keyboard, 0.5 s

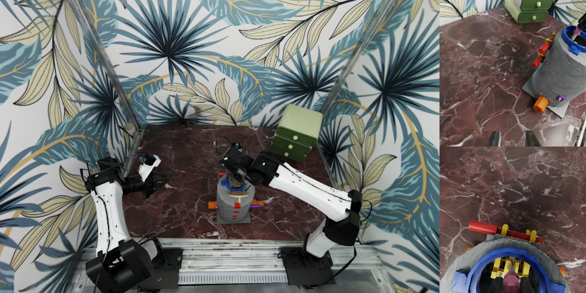R 78 637 355, -12 86 49, 97 0 24, 13. L -202 637 335, 73 50 46, 61 -19 -77, 20. Camera 890, 1 79 61, 100 -2 0

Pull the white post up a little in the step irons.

R> d1 w1 q15 x3
